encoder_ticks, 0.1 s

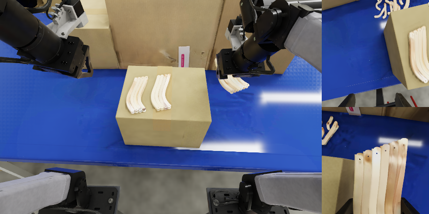R joints 8 74 70 -57 2 2, 311 -186 200, 47 4 -88, 9 -100 0, 57. L joints -7 66 87 -85 4 7, 225 196 284, 42 -11 -90, -25 -97 0, 52. Camera -79 1 556, 59 2 -80, 2 -100 -1
2143,2891,2849,1394,2071,2076,57,1974,2798,3039,1081,2097,2132,52

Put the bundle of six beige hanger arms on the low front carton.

2350,2910,2967,1273,2232,2382,52,1974,2798,3039,1081,2097,2132,52
